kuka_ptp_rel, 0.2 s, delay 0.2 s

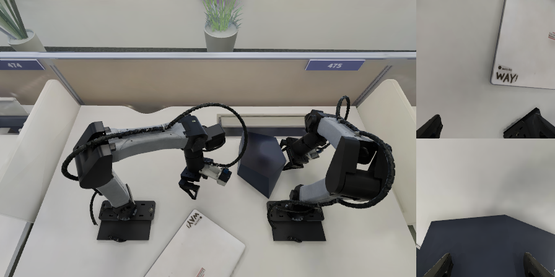R joints -12 81 44 -62 -23 70, 186 -283 62, -5 41 -91, -99 -10 1, 73. L joints -63 95 72 -74 25 49, 57 40 125, -43 -11 -90, -86 37 36, 93. Camera -179 8 831, 52 0 -86, 0 -100 0

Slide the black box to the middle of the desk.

R: PTP_REL {A1 4.34, A2 0.43, A3 0.56, A4 1.41, A5 -0.12, A6 2.69}
R: GRIP(72.7)
L: PTP_REL {A1 7.57, A2 -1.12, A3 0.64, A4 -1.46, A5 2.11, A6 4.60}
